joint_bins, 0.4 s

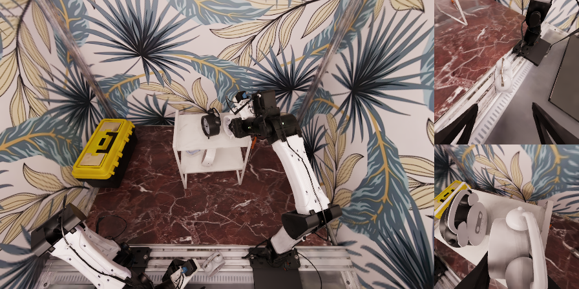R joints 19 93 117 -65 -12 -1, 386 -142 387, 63 44 -64, 47 -87 -13, 42. L joints -126 78 44 -30 -46 -65, -70 5 127, 39 -67 -64, -80 -59 13, 84. Camera -104 -67 889, 62 -1 -78, 0 -100 1

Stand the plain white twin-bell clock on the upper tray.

128 128 128 129 128 129 76 128 128 127 128 127 128 238
